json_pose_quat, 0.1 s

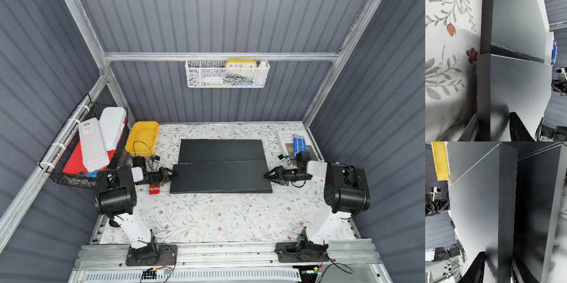R 321 -222 56, 21 80 -56, -3 -57 -82, 28. L 349 255 33, 38 -73 -57, 5 -59 80, 33. Camera -113 67 887, 63 -2 -78, -2 -100 1
{"right": {"position": [0.321, -0.222, 0.056], "rotation": [0.460, -0.881, 0.062, -0.087], "gripper": 0.028}, "left": {"position": [0.349, 0.255, 0.033], "rotation": [0.438, 0.878, 0.111, 0.159], "gripper": 0.033}}

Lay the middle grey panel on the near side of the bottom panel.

{"right": {"position": [0.321, -0.222, 0.055], "rotation": [0.460, -0.882, 0.054, -0.089], "gripper": 0.023}, "left": {"position": [0.355, 0.253, 0.056], "rotation": [0.451, 0.869, 0.096, 0.181], "gripper": 0.028}}
